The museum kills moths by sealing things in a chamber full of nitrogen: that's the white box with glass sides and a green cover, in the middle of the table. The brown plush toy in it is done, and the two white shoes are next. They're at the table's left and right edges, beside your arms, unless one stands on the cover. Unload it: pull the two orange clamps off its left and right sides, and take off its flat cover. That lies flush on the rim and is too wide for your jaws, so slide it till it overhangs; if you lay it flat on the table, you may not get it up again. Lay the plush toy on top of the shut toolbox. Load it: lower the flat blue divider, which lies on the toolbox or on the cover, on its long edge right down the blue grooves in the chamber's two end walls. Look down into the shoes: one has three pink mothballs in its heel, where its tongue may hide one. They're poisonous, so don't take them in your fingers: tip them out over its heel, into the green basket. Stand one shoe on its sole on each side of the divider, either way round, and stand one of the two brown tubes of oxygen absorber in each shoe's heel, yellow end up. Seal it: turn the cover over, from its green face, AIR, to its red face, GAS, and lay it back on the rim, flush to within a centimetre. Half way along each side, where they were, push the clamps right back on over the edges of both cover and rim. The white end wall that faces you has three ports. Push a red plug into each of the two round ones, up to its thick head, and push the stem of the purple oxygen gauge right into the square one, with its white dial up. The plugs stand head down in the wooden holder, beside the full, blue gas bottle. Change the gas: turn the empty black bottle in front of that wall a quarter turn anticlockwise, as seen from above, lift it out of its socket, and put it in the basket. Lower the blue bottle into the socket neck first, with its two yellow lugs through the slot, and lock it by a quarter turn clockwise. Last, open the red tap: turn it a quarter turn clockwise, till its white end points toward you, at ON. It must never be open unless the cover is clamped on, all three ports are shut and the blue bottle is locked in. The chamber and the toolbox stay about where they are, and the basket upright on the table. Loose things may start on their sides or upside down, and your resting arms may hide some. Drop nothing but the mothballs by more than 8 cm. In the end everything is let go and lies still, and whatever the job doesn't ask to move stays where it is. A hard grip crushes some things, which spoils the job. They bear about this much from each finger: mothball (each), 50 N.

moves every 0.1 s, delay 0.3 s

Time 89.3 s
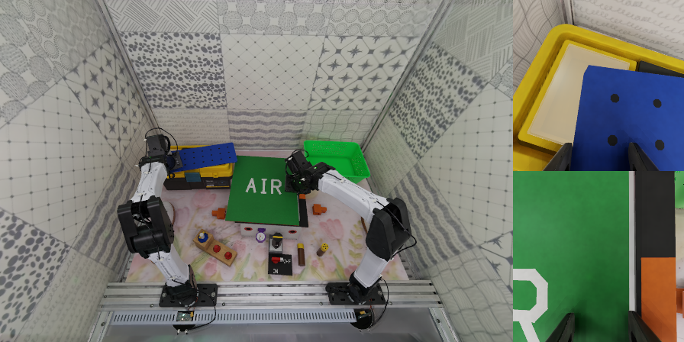C551 R541688378491589544599512495045 L410677403484572568594490533047

L509505485497496498500
L506506486497496498500
L505506486496497498500
L505506486496497498500
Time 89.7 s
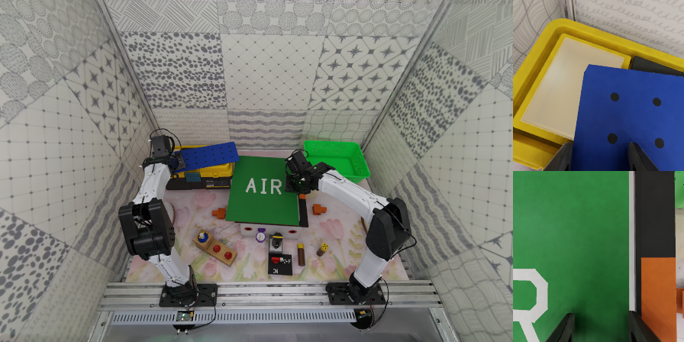C551 R541688378491589544599512495045 L412677402482572568593490535047

L505506486496498498500
L505506487496498499500
L503506491497499499500
L501506495
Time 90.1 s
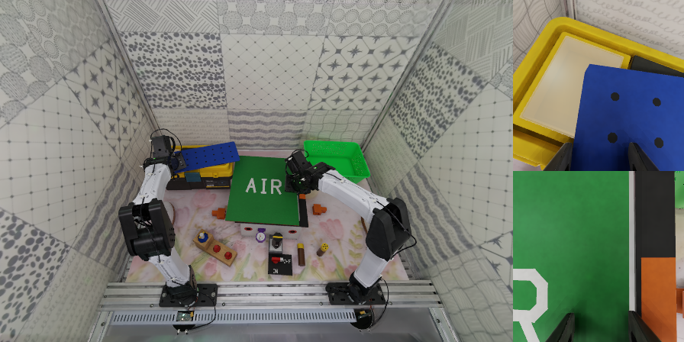C551 R541688378491589544599512495045 L413677401482572567592489537047

L500505497
L500505498
L500505499
L499505499
